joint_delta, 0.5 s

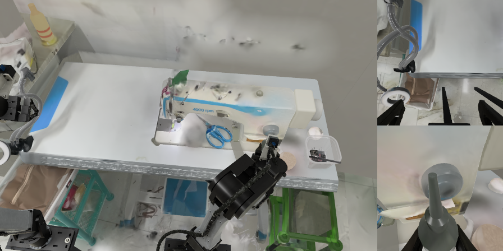R joints -43 106 31 56 -33 -10, 369 -466 48, 95 -14 -27, -15 -99 -1, 39. L joints 13 77 99 -83 7 11, 278 296 279, 49 0 -87, 1 -100 1, 93. Camera -164 -241 931, 56 6 -83, 10 -99 0

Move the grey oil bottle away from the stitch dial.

R498372503372497495487
